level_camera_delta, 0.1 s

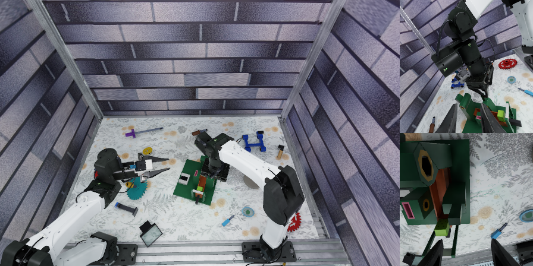R 64 763 375, 0 100 0, 95 0 -31, 60. L -122 609 349, 98 4 21, 16 45 -88, 31. Camera 903, 0 78 63, 100 0 0

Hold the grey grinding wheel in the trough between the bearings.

R564476514501499501501 L500500500500500500499
